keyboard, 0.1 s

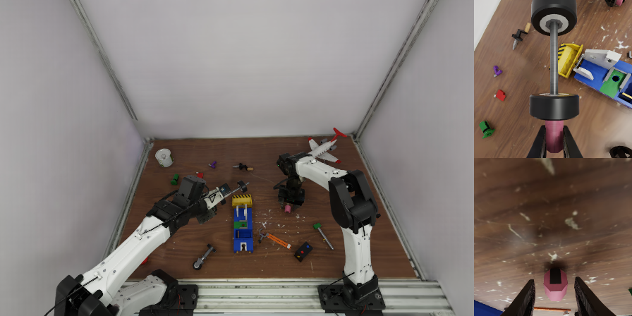R 183 856 431, -6 98 -21, 96 0 -27, 45. L -114 711 379, 34 77 54, 50 34 -80, 17. Camera 879, -3 77 64, 100 4 0

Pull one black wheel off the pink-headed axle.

R> a11 r15 w2 e3 j2 z21 L> x17
